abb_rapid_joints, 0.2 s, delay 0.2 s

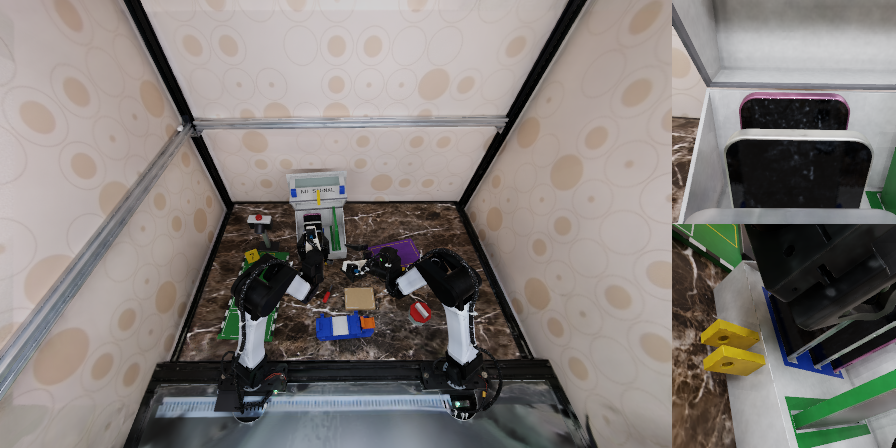R joints 31 121 46 61 -28 -55, 381 17 80, 49 85 -20, 65 -20 73, 94. L joints -32 115 42 68 -39 -4, 446 142 130, 99 10 -7, 10 -99 2, 71. Camera -130 60 887, 64 -1 -76, -1 -100 0
T_ROB_R: MoveAbsJ [31.0,120.7,45.8,61.2,-28.2,-55.1], vmax, fine, tool0;
T_ROB_R: g_MoveTo 94.0;
T_ROB_L: MoveAbsJ [-32.2,115.1,41.7,67.9,-38.7,-4.1], vmax, fine, tool0;
T_ROB_L: g_MoveTo 71.4;

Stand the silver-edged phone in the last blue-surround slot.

T_ROB_R: g_MoveTo 94.2;
T_ROB_L: MoveAbsJ [-32.1,114.9,42.6,64.8,-38.6,-4.5], vmax, fine, tool0;
T_ROB_L: g_MoveTo 67.1;
